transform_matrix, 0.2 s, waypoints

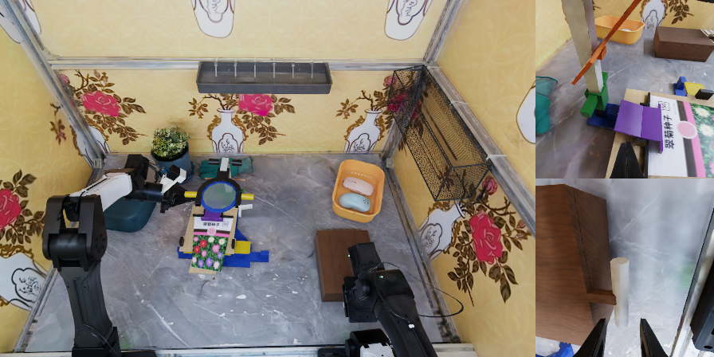R 126 -296 86, 18 0 -98, -98 1 -18, 30. L 438 151 134, 9 -92 -37, -99 -11 3, 0. Camera -133 -62 902, 64 -2 -76, -2 -100 1
right matrix: -0.010 -0.984 0.175 0.126 -1.000 0.010 -0.003 -0.296 0.001 -0.175 -0.985 0.086; gripper: 0.030
left matrix: 0.067 -0.993 0.092 0.438 -0.368 -0.111 -0.923 0.151 0.927 0.028 -0.373 0.134; gripper: 0.000

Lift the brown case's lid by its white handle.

right matrix: 0.003 -0.983 0.182 0.130 -1.000 -0.003 -0.001 -0.295 0.001 -0.182 -0.983 0.074; gripper: 0.031
left matrix: 0.065 -0.994 0.092 0.438 -0.368 -0.110 -0.923 0.151 0.927 0.026 -0.373 0.134
